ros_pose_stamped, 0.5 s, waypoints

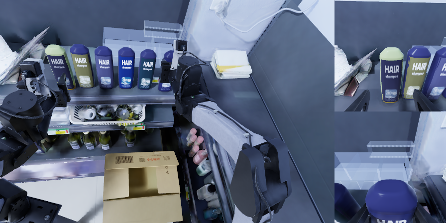R 542 9 235, 91 34 -24, 35 -94 2, 55. L 327 332 236, 94 33 -5, 33 -94 2, 66. Camera -1 2 698, 58 -4 -82, 21 -96 20
right_pose: {position: {x: 0.5421, y: 0.0092, z: 0.2353}, orientation: {x: -0.773, y: -0.147, z: -0.608, w: 0.104}}
right_gripper: {position: 0.0551}
left_pose: {position: {x: 0.3272, y: 0.3319, z: 0.2358}, orientation: {x: -0.714, y: -0.127, z: -0.680, w: 0.108}}
left_gripper: {position: 0.0657}

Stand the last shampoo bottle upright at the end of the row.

right_pose: {position: {x: 0.5443, y: 0.0105, z: 0.2565}, orientation: {x: -0.756, y: -0.139, z: -0.630, w: 0.114}}
right_gripper: {position: 0.0145}
left_pose: {position: {x: 0.3272, y: 0.3320, z: 0.2358}, orientation: {x: -0.714, y: -0.127, z: -0.680, w: 0.108}}
left_gripper: {position: 0.0649}
